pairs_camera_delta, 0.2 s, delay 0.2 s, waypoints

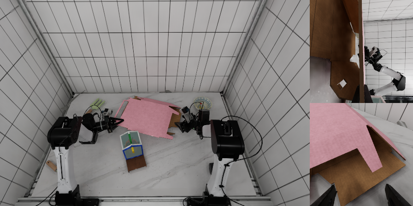R 160 110 1027, -62 -14 78, 71 -52 47, 73. L -203 111 983, 95 -20 24, 5 -65 -76, 3. Camera 898, -1 -66 -75

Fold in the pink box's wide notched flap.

R: position x=-14 y=-12 z=+24 rotation rx=+1.3 ry=+0.6 rz=-0.1 grip=+1 | L: position x=-1 y=-1 z=+0 rotation rx=+0.6 ry=-0.2 rz=-0.1 grip=-3
